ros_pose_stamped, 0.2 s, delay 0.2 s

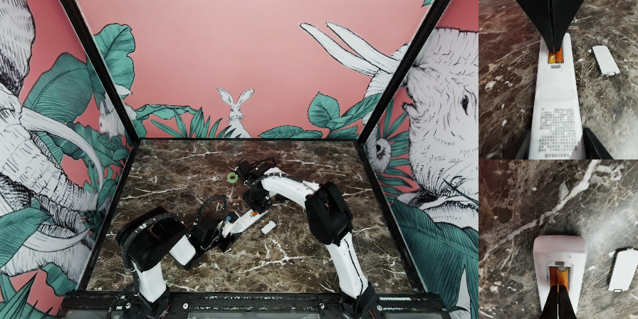R 329 -16 40, 1 2 -100, -77 -64 -2, 0. L 258 66 15, 55 -64 -53, -77 -64 -2, 48. Camera -121 44 903, 63 1 -77, 1 -100 0
right_pose: {position: {x: 0.3291, y: -0.0164, z: 0.0397}, orientation: {x: -0.906, y: 0.424, z: -0.002, w: 0.012}}
right_gripper: {position: 0.0000}
left_pose: {position: {x: 0.2578, y: 0.0655, z: 0.0149}, orientation: {x: 0.791, y: -0.376, z: 0.440, w: 0.198}}
left_gripper: {position: 0.0485}

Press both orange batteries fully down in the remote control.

right_pose: {position: {x: 0.3266, y: -0.0213, z: 0.0275}, orientation: {x: -0.905, y: 0.425, z: 0.006, w: -0.004}}
left_pose: {position: {x: 0.2564, y: 0.0682, z: 0.0081}, orientation: {x: 0.799, y: -0.372, z: 0.429, w: 0.198}}
left_gripper: {position: 0.0042}
